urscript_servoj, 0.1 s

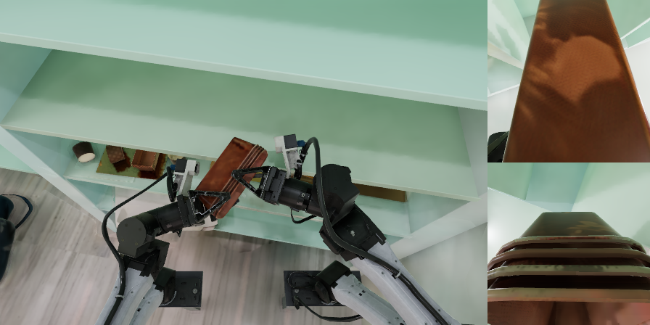R joints 35 46 49 -8 -33 67, 184 14 364, 36 93 -7, 31 -18 -93, 72. L joints -16 31 19 40 58 -99, 144 42 341, 23 -94 26, -31 18 93, 91. Camera -84 20 917, 48 -2 -88, 0 -100 2
servoj([0.6155, 0.8081, 0.8547, -0.1348, -0.5809, 1.1682]) # right
rq_move(54) # right
servoj([-0.2739, 0.5418, 0.3392, 0.6912, 1.0071, -1.7276]) # left
rq_move(3) # left

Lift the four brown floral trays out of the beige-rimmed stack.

servoj([0.6442, 0.7984, 0.8216, -0.1168, -0.5190, 1.1854]) # right
rq_move(61) # right
rq_move(0) # left
